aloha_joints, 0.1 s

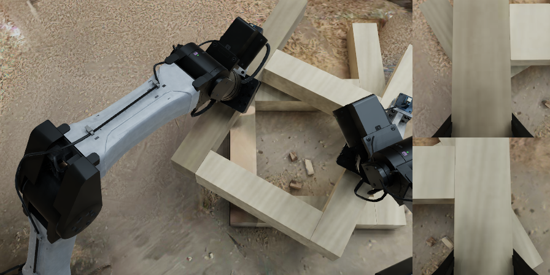R joints 24 68 49 -56 23 51, 239 -278 127, 38 -26 -89, -52 -86 3, 55. L joints -43 122 105 -47 -4 -12, 385 -38 118, 37 -24 -90, -52 -86 2, 53. Camera -1 -1 859, 36 3 -93, 0 -100 -3
[-0.753, 2.127, 1.832, -0.825, -0.077, -0.206, 0.56, 0.413, 1.178, 0.855, -0.978, 0.404, 0.886, 0.58]

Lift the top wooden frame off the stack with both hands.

[-0.753, 2.102, 1.824, -0.798, -0.100, -0.192, 0.13, 0.413, 1.173, 0.860, -0.945, 0.416, 0.881, 0.15]
